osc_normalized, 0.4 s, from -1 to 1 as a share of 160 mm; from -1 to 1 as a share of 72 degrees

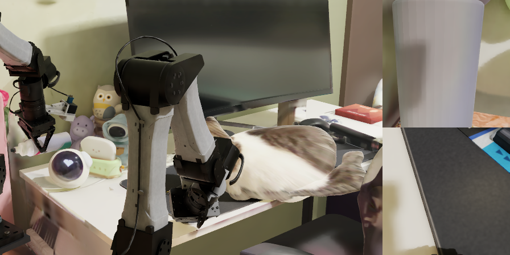R 304 -67 17, 31 66 -68, 85 -52 -12, 15. L 267 395 89, 17 18 -97, -16 -97 -21, 40. Camera -550 -797 578, 73 61 -30, 64 -77 0

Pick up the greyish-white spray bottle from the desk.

[0.009, -0.006, 0.006, -0.141, 0.058, 0.032, 0.82, -0.011, -0.145, 0.312, 0.000, -0.002, 0.022, 0.24]
